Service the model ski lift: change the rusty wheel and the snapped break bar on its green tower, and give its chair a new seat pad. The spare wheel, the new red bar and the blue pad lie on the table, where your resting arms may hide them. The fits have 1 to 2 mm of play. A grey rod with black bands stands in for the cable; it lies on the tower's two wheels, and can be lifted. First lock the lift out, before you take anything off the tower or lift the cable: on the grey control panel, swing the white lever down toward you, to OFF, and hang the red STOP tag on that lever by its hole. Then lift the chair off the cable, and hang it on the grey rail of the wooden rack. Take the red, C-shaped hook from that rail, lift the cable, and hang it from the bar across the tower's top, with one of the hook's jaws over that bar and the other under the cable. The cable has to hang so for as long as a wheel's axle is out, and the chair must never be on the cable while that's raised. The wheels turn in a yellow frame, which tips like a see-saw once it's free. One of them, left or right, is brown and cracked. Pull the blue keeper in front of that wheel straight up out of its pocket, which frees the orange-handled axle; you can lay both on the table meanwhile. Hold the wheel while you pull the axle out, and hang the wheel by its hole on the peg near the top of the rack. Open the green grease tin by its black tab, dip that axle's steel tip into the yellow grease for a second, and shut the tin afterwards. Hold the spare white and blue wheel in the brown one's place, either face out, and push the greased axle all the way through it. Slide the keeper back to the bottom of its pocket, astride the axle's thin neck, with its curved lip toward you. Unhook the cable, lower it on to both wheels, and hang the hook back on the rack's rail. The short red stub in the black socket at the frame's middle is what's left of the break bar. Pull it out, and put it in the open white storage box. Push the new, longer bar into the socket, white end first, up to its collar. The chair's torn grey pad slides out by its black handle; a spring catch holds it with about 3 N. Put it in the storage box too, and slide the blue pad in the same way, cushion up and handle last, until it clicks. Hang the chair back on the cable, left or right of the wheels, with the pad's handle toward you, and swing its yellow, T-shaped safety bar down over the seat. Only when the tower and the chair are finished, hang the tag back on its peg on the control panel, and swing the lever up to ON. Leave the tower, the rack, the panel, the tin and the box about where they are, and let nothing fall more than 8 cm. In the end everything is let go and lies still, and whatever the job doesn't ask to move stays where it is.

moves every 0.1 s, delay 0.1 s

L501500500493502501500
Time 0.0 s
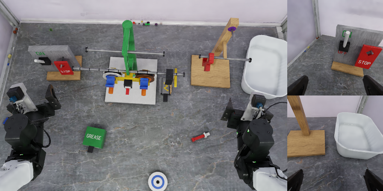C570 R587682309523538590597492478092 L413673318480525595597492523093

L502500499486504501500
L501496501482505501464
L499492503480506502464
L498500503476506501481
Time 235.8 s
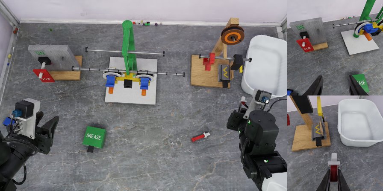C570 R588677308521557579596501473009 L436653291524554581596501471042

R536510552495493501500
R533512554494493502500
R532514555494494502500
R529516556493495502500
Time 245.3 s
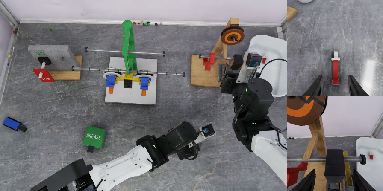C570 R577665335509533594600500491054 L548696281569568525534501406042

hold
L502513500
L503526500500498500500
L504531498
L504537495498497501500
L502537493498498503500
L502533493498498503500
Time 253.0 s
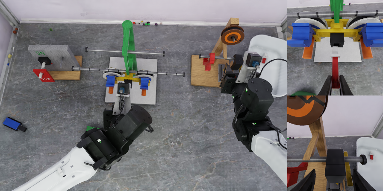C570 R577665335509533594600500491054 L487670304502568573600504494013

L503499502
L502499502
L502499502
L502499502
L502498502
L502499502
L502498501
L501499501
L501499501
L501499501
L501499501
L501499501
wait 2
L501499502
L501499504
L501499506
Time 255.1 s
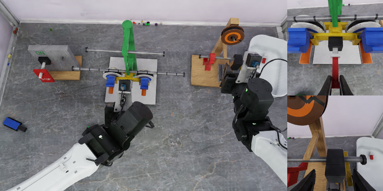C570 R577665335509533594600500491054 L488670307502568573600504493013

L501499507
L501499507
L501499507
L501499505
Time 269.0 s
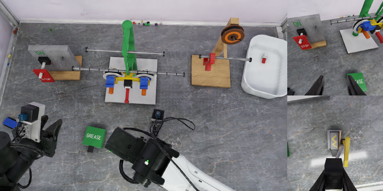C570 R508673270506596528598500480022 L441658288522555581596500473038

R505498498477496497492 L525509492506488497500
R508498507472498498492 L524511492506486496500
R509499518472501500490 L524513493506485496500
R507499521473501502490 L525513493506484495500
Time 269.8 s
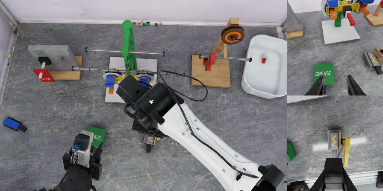C570 R509671283500600497598499479022 L470674273524554581596498473038

R506528497492499495490 L548512486507488492500
R508534499493500493490 L550509486507488491500
R509540501493501491490 L551509486508489492500
R511545504494501490490 L550514484507490495500
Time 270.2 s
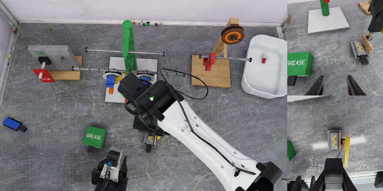C570 R509671283500600498598499480022 L487685264521555581597501474038

R512550505493502488490 L545515486506492497500
R513555506493502487490 L541513487506493497500
R513555506493502487490 L528505493506494497500
R513554505493502487490 L518501496507495499500
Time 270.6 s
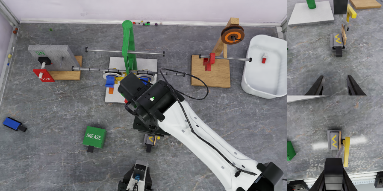C570 R509671283500600498598499480022 L503692257520554581597499476038

R513545506495502489490 L505497501506495500500
R511536506497501491490 L500495504506496501500
R511536506497501491490 L496496507505497503500
R511537506496501491490 L494498509504497505500
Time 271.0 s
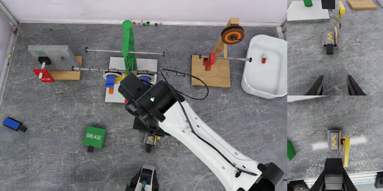C570 R509671283500600498598500480022 L505693256520553582597497478038

R511538507496502490490 L494498509504497505500
R511538506496502490490 L495498507503498505500
R511538506496502490490 L495498507503498505500
R511538507496502490490 L495498507504498504500
R511538506496502490490 L495498507504498504500
R511538506496502490490 L495498507503498504500
R511538506496502490490 L495498507503497504500
R511538506496502490490 L495498507503497504500
R511538506496502490490 L495498507503497504500
R512538506496502490490 L496497507504498504500
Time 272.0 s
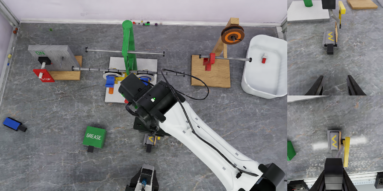C570 R509671283500600498598500481022 L505693256520553582597498478038

R512538506496502490490 L496497507504498504500
R511538506496502490490 L496497507503498503500
R511538506495502490490 L496497506503498503500
R511538506495502490490 L496497506503498503500
R511538506496502490490 L497497505503498503500
R511538507496502490490 L497497505503498503500
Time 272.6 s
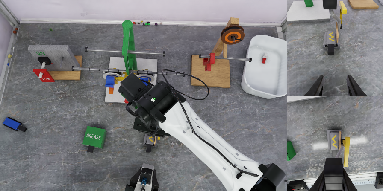C570 R509671283500600498598500481022 L505693256519553582598498478038

R510538507496502490490 L497497505503498503500
R511538507496502490490 L497498506503498503500
R511538507496502490490 L497498505503498503500
R510538507496502490490 L497498505503498503500
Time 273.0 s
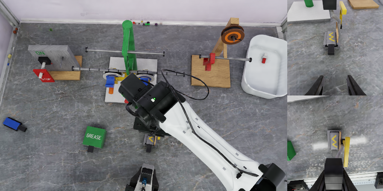C570 R509671283500600498598500481022 L505693256519554582598499478038

R511538507496502490490 L497497505503498502500
R511538507496502490490 L497497505504498502500
R510538507496502490490 L497497505504498502500
R511538507496502490490 L497498505503498502500
R511538507496502490490 L497497505503498502500
R510538507496502490490 L499499514506498501500
R510538507496502490490 L501500523509499500500
R511538507496502490490 L498507530509499501500
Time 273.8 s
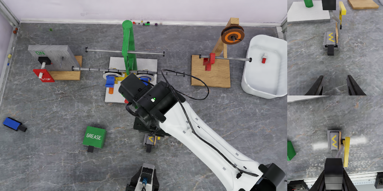C570 R509671283500600498598500481022 L506693258519552583598497479038

R510538507496502490490 L494513531507499503500
R510538507496502490490 L496512528505499503500
R510538507496502490490 L499508524504500502500
R510538507496502490490 L502504520503501501500
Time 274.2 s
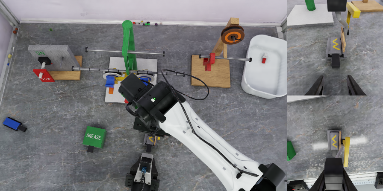C570 R509671283500600498598500481022 L504697267517549586598500481038

R510538507496502490490 L503503518
R510538507496502490490 L504502517502501501500
R510538507496502490490 L504502517501500501500
R510538507496502490490 L503502512
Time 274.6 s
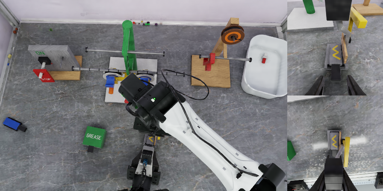C570 R509671283500600498598500481022 L505697272517547586598500481038

R510538507496502490490 L503501508
R510538507496502490490 L503500503
R510538507496502490490 L502500501500501501500
R510538507496502490490 L502501501
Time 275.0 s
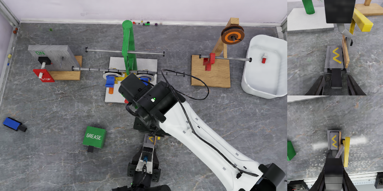C570 R509671283500600498598500481022 L506698273517548586598500481038

R510538507496502490490 L502501501
R510538507496502490490
R510538507496502490490
R510538507496502490490
R510538507496502490490
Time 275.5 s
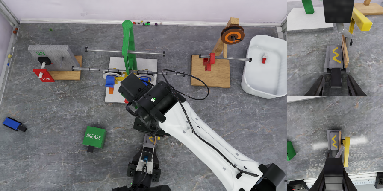C570 R509671283500600498598500481022 L506698273517548586598500480038

R510538507496502490490
R510538507496502490490
R510538507496502490490
R510538507496502490490
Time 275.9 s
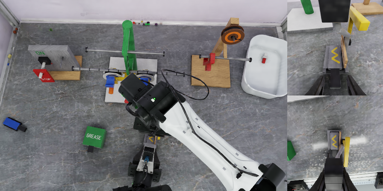C570 R509671283500600498598500481022 L506698273517548586598501480038

R510538507496502490490 L499499501500499500473
R510538507496502490490 L499499501500499500473
R510538507496502490490 L499500501500499500485
R510538507496502491490
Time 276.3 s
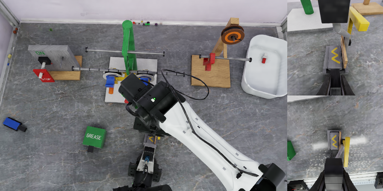C570 R509671283500600498598500481022 L506698273517548586598501480016

R510538507496502491490
R510538507496502490490
R511538506496502490490 L499500496499500500506
R511538506496502490490 L499501492
R511538507496502490490 L498500490499501500500
R511538506496502490490 L497500490498501501500
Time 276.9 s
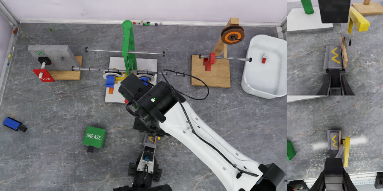C570 R509671283500600498598500481022 L506698273517548586598501480016

R511538506496502490490 L495500487
R511538506496502490490 L494500485
R511538506495502490490 L493499483499501502500
R511538506495502490490 L492498482
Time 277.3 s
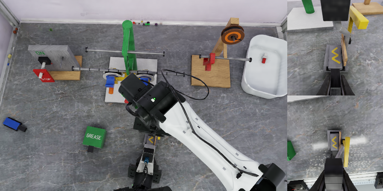C570 R509671283500600498598500481022 L506698271516548586598501481016

R511538506496502490490 L491498482500500501500
R511538507496502490490 L490497482
R510538507496502490490 L490496481500499500500
R511538507496502490490 L489495480
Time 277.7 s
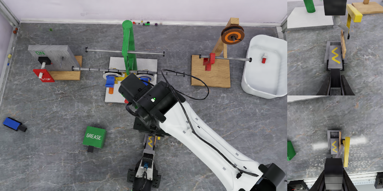C570 R509671283500600498598500481022 L505697267516548586598501481016

R511538507496502490490 L489494477
R510538507496502490490 L489493476
R511538507496502490490 L489493475
R511538507496502490490 L490492475
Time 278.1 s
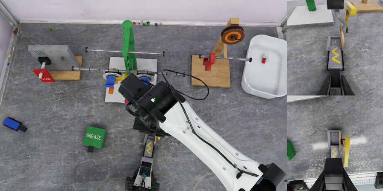C570 R509671283500600498598500481022 L504696261517548586598501481016

R510538507496502490490 L493492476501500500500
R510538507496502490490 L495491478501501500500
R511538507496502490490 L495490486
R510538507496502490490 L496489494
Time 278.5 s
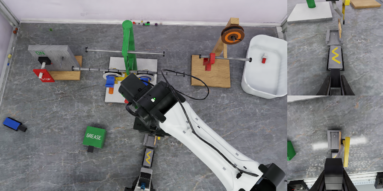C570 R509671283500600498598500481022 L503696254518550585598502478016

R510538507496502490490 L496491500502498499500
R510538507496502490490 L496493502503498499500
R510538507496502490490 L496493502503499499500
R510538507496502491490 L497493501503499499500
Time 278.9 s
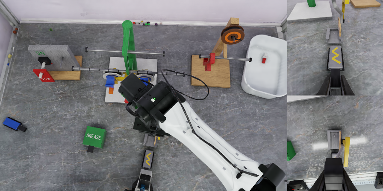C570 R509671283500600498598500481022 L503696254517550585598501479016

R510538507496502491490 L497493500
R510538507496502490490 L496493500
R511538506496502490490 L496493500
R511538506496502490490 L497493501
R511538506496502490490 L497493501503499499500
R511538506495502490490 L497493500
R511538506495502490490 L497493500
R511538506496502490490 L497493500
R510538507496502490490 L497493501
R510538507496502490490 L497493501
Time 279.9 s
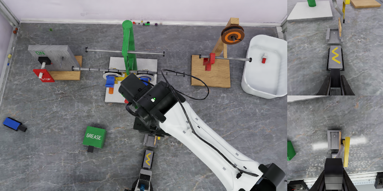C570 R509671283500600498598500481022 L503696254517550585598500480016

R511538507496502490490 L497493501
R510538507496502490490 L497493500
R510538507496502490490 L497493500
R510538507496502490490 L497493500
R510538507496502491490 L497493501
R510538507496502491490 L497493501
R510538507496502490490 L497493501
R511538506496502490490 L497493501
R511538506496502490490 L497494501
R511538506496502490490 L497494501
R511538506496502490490 L497494501
R511538506495502490490 L497494501
R511538506495502490490 L497494501
R511538506496502490490 L497494501
R510538507496502490490 L497495500
R510538507496502490490 L498496500
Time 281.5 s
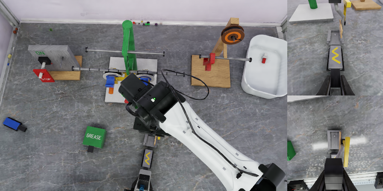C570 R509671283500600498598500481022 L502695254516548586598501481016

R511538507496502490490 L499497499
R511538507496502490490 L499498499
R510538507496502490490 L499498499
R511538507496502490490 L509489493501506502500
R510538507496502490490 L520480486502512504500
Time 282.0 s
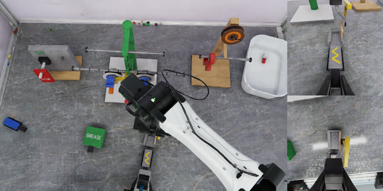C570 R509671283500600498598500481022 L502695254516548586598501481016

R510538507496502490490 L542469483502518499500
R510538507496502490490 L560462483502521494500
R510538507496502490490 L557478498501520496500
R510538507496502491490 L550496510501520499500
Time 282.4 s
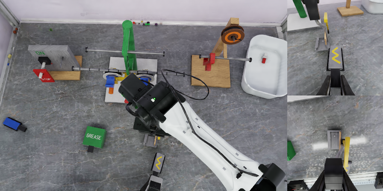C570 R509671283500600498598500481022 L515686250531544584594500465016

R510538507496502491490 L544510521501519501500
R510538507496502490490 L542518529501518501500
R511538506496502490490 L539523534501516500500
R511538506496502490490 L537522537502513498500
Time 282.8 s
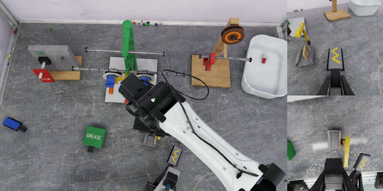C570 R509671283500600498598500481022 L524690259539544581589503455016

R511538507496502490490 L526527525501511498500
R511538506496502490490 L518530511500510499500
R511538506496502490490 L514526499499509499500
R511538506496502490490 L510525495498508499500
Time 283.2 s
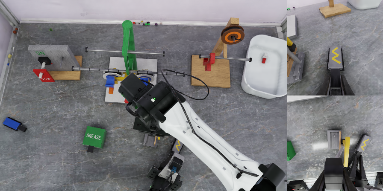C570 R509671283500600498598500481022 L528700267541544580587507452016

R511538506495502490490 L507518494498507499500
R511538506495502490490 L506512495498506499500
R511538506496502490490 L507504495498505498500
R511538507496502490490 L510496496498503495500
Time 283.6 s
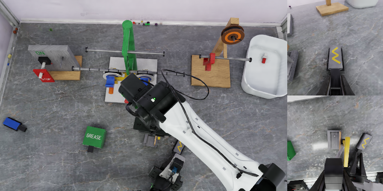C570 R509671283500600498598500481022 L529702267542543580587506451016

R511538507496502490490 L510496496498503495500
R511538507496502490490 L509497497498503495500
R511538507496502490490 L509497498498503496500
R511538507496502490490 L509497498498503496500
R511538507496502490490 L509497497498504496500
R511538507496502490490 L509497497498504496500
R511538507496502490490 L509497496498504496500
R511538507496502490490 L510497496498504496500
R511538507496502490490 L510497496498504496500
R511538507496502490490 L509497497498504496500
R511538507496502490490 L509497497498504496500
R511538507496502490490 L509497497498504496500
R511538507496502490490 L510497496498504496500
R511538507496502490490 L510497496498504496500
R511538507496502490490 L509497497498504496500
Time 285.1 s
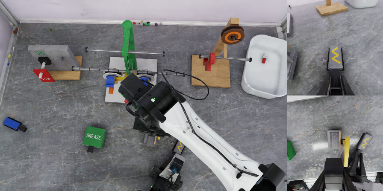C570 R509671283500600498598500481022 L529702266542543580587505451016

R511538507496502490490 L509497497499503496500
R511538507496502490490 L508497497499503497500
R511538507496502490490 L508497497499503497500
R511538507496502490490 L508497498499503497500
R511538507496502490490 L508497498499503497500
R511538507496502490490 L508497498499503497500
R511538506496502490490 L508497497499503496500
R511538506496502490490 L508497497499503496500
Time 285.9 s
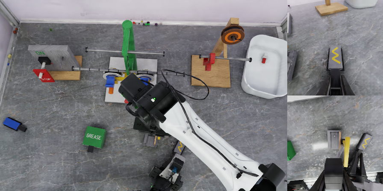C570 R509671283500600498598500481022 L529702266543543579587504450016

R511538507496502490490 L507497498499502497500
R511538506496502490490 L506497499499502497500
R511538506496502490490 L505498499499502498500
R511538506496502490490 L505497498499502498500
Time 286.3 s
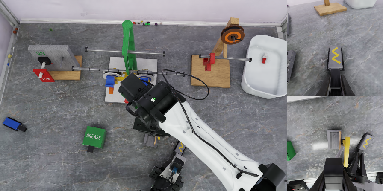C570 R509671283500600498598500481022 L530702266544543579586503450016

R511538506495502490490 L505497498499502498500
R511538506495502490490 L505497498
R511537494490501490490 L505497499500502498522
R510537483486500490490 L505497499500501498522
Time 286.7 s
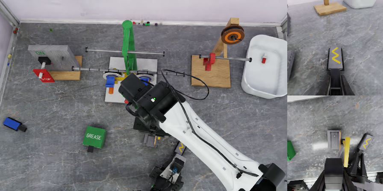C570 R509671283500600498598500481022 L530702266544544578586503449024

R509537479484500490490 L500491499499499499514
R508537476483499489490 L496484499498498500500
R510537478483500489490 L476479496498491501500
R510537478483500489490 L458475493499485501500
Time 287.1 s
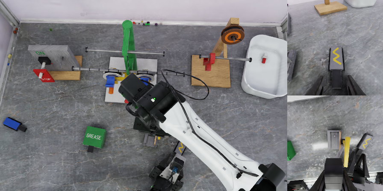C570 R509671283500600498598500481022 L528699266543545579587503451038

R511538485486501490490 L436480493500479503500
R513538492488502490490 L421490493500475505500
R512539491487502490490 L414495497500473506500
R512539490487502490490 L414495499501472505500
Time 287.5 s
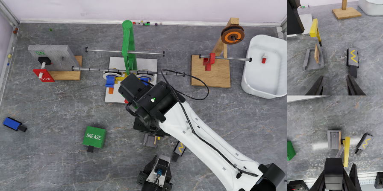C570 R509671283500600498598500481022 L511691265526545585595501470038

R511538489487501490490 L414494501501471504500
R511538489487501490490 L413493504502471504500
R511539489487501490490 L413494505502471504500
R511539489487501490490 L412494505502472505500
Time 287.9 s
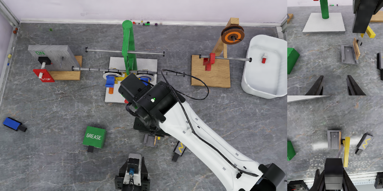C570 R509671283500600498598500481022 L490687266504546589600499496038

R511538489487501490490 L413494507502472505500
R511538489487501490490 L414494507502473506500
R511538489487501490490 L416495508502474506500
R511538489487501490490 L418497508501475507500
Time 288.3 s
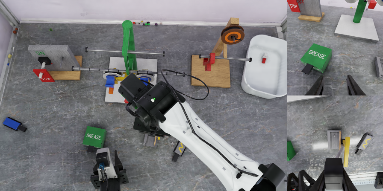C570 R509671283500600498598500481022 L468686270480546586597498524038

R511538489487501490490 L422498512501477506500
R511539489487501490490 L426498514501478506500
R511539489487501490490 L428499517501479506500
R511539489487501490490 L431500518501480506500
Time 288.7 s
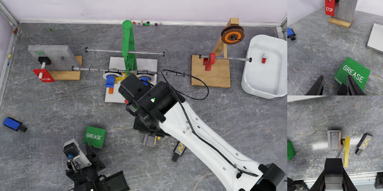C570 R509671283500600498598500481022 L444686276457546577586496551038

R511539489487501490490 L432502520501481505500
R511539489487501490490 L434502520501481504500
R511538489487501490490 L434504521500481504500
R511538489487501490490 L435507521499482504500
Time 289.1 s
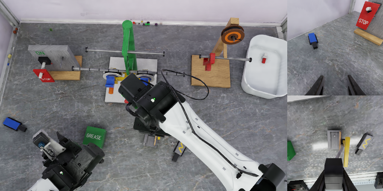C570 R509671283500600498598500481022 L420686282435543563568496573038

R511538489487501490490 L436508524499482504500
R511539489487501490490 L437507527500482503500
R511539489487501490490 L445512526500484502500
R511538489487501490490 L453514527502486501500
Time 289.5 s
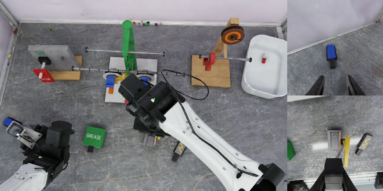C570 R509671283500600498598500481022 L397690288419542542546500589038

R511538489487501490490 L473522516499493500500
R511539489487501490490 L488529502495499500500
R511539489487501490490 L499521497496502500500
R511539489487501490490 L500514495497502500500
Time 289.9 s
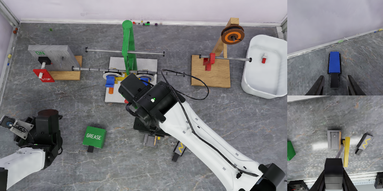C570 R509671283500600498598500481022 L391696291416542535540503592038

R511539489487501490490 L499502499500500500500
R511538489487501490490 L499495501502499500500
R511538489487501490490 L499496500
R511538489487501490490 L499496500
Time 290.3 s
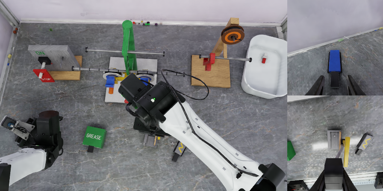C570 R509671283500600498598500481022 L391696291416541536540501592038

R511539489487501490490 L499497500
R511539489487501490490 L499499499
R511539489487501490490 L499499499
R511538489487501490490 L499499499
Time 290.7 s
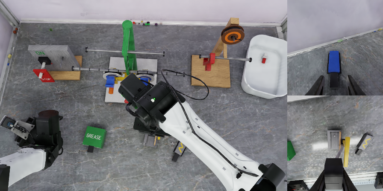C570 R509671283500600498598500481022 L391696292416541536540501592038

R511538489487501490490 L499499499
R511538489487501490490 L499499499
R511538489487501490490 L499499499
R511539489487501490490 L499499499
R511539489487501490490 L499499499
R511538489487501490490 L499499499
R511538489487501490490 L499499499
R511539489487501490490 L499499499
R511539489487501490490 L499499499
R511539489487501490490
R511539489487501490490
R511538489487501490490
R511538489487501490490
R511538489487501490490
R511539489487501490490 L498508497
